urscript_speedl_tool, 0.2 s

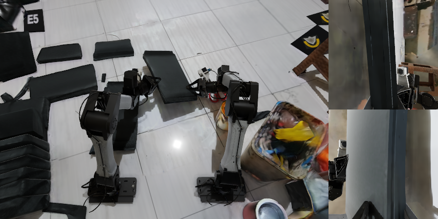R 129 809 586, -93 33 14, 34 94 8, 43. L -34 774 613, 70 32 64, 33 -94 10, 22. Camera 876, 0 87 50, 100 0 0

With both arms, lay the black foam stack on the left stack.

speedl(in_tool([-0.017, -0.034, 0.013, 0.05, 0.01, 0.03]), a=5) # right
rq_move(166) # right
speedl(in_tool([0.009, -0.015, -0.031, 0.03, -0.01, 0.01]), a=5) # left
rq_move(189) # left
